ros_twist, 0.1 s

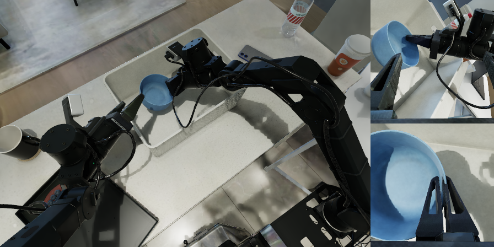R 570 -134 126, 65 37 -66, 31 -93 -22, 4. L 484 10 257, 54 -83 -16, -50 -46 74, 90. Camera 193 34 724, 34 -21 -92, -52 -85 0

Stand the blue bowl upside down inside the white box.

right_twist: {linear: {x: -0.008, y: -0.004, z: 0.089}, angular: {x: 0.53, y: -0.23, z: -0.12}}
right_gripper: {position: 0.000}
left_twist: {linear: {x: 0.017, y: -0.034, z: -0.005}, angular: {x: 0.01, y: 0.06, z: -0.06}}
left_gripper: {position: 0.090}
